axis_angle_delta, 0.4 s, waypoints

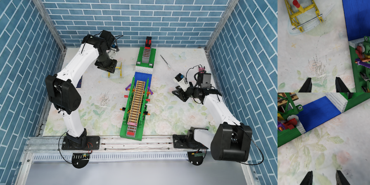R 273 -229 131, 50 54 -68, 73 -68 0, 36. L 359 151 208, 19 -11 -98, -41 -91 2, 37. Camera -171 13 890, 49 -3 -87, -1 -100 2

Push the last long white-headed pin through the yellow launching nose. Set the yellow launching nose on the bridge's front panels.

right position: 5.2 -2.2 0.2; rotation: 0.10 -0.22 -0.97 8.3; gripper: 3.6
left position: 6.4 -0.7 -1.3; rotation: -0.69 -0.39 -0.61 13.7; gripper: 3.6
